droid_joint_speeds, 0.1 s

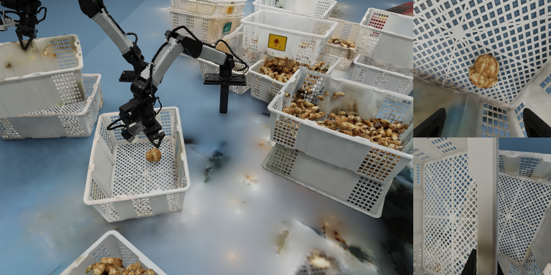R joints -87 121 121 -73 -30 -14, 106 -670 390, 51 -23 -83, -82 -41 -39, 13. L joints -38 149 116 -58 0 14, 378 -88 128, -1 1 -100, -79 -61 0, 91. Camera 1200 188 911, -73 -4 -68, -6 100 0

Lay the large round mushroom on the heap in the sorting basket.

[0.00, 0.00, -0.01, 0.00, 0.00, 0.00, 1.00, 0.00, 0.09, -0.09, 0.18, 0.02, 0.14, 0.02]
